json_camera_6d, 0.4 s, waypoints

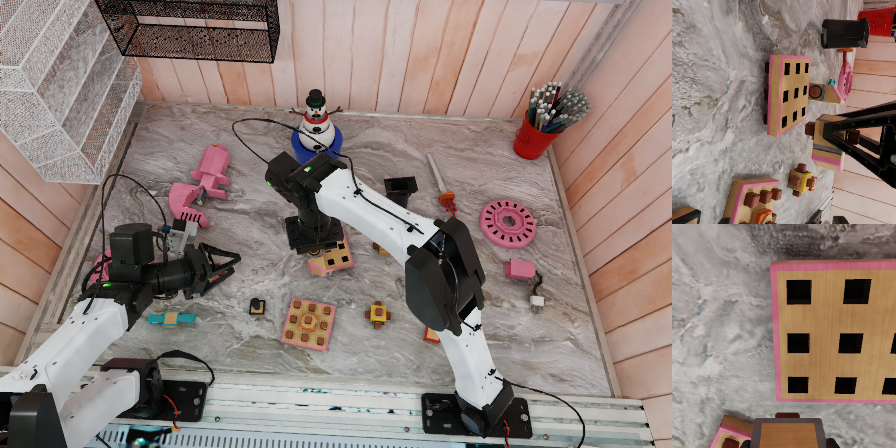R -46 52 847, -7 50 86, 97 -16 17, 31. L -205 79 808, 79 -13 60, 43 -59 -68, 43. Camera 853, 2 -50 -86
{"right": {"position": [-0.046, 0.052, 0.847], "rotation": [-0.227, -0.848, 0.478, 0.972, -0.162, 0.172], "gripper": 0.031}, "left": {"position": [-0.205, 0.079, 0.808], "rotation": [-0.443, -0.796, 0.413, 0.426, -0.592, -0.684], "gripper": 0.043}}

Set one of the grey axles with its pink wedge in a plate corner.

{"right": {"position": [-0.043, 0.061, 0.867], "rotation": [-0.244, -0.850, 0.467, 0.969, -0.199, 0.144], "gripper": 0.019}, "left": {"position": [-0.202, 0.085, 0.804], "rotation": [-0.418, -0.797, 0.436, 0.402, -0.593, -0.698], "gripper": 0.042}}
